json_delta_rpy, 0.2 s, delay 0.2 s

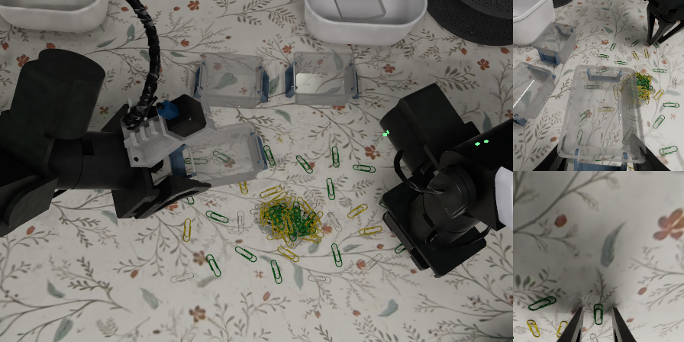R 179 -213 13, 0 1 -100, -85 -53 0, 26. L 251 40 74, 21 -78 -59, -96 -27 1, 56. Camera 3 3 704, 36 -5 -93, -1 -100 5

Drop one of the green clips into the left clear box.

{"right": {"position": {"x": 1.9, "y": 0.9, "z": 5.6}, "rotation": {"roll": 0.0, "pitch": -0.6, "yaw": -0.3}, "grip": 0.00}, "left": {"grip": 0.15}}
